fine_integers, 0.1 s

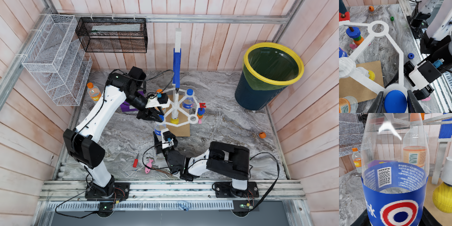R 236 56 141, 93 38 -3, 37 -92 -8, 52. L 247 51 270, -23 -71 -66, -97 22 10, 29. Camera -130 20 947, 50 -1 -86, -1 -100 1
23625,5584,14068,-20225,-3172,-19403,5161,24682,5079,26967,15159,-18161,5688,2886

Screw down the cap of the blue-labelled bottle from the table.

23523,5827,14166,-19986,-3333,-19225,1131,24646,5110,27001,15240,-18120,5732,2153
